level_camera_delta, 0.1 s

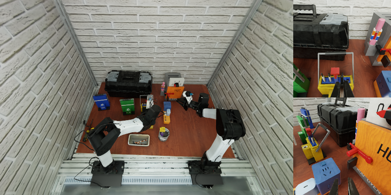R 254 741 558, -82 23 52, 54 0 84, 13. L 25 702 502, -2 30 95, 100 0 2, 5. Camera 885, 1 78 62, 100 -1 0

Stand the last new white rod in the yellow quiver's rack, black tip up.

R502499500500501500499 L509491517511498499495
